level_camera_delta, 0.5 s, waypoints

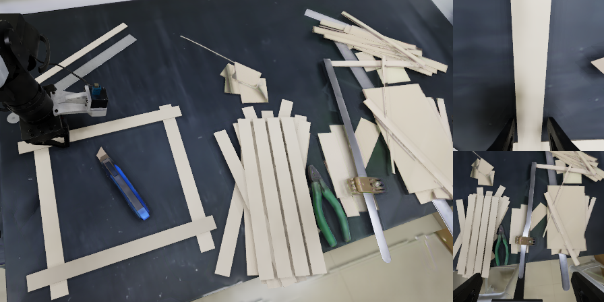R 369 295 215, -10 89 45, 98 0 22, 95. L -261 585 305, 10 99 0, 34 -3 -94, 37. Camera 599, 10 89 44, 99 -11 0

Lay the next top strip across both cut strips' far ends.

R500500500 L500496500501499500501
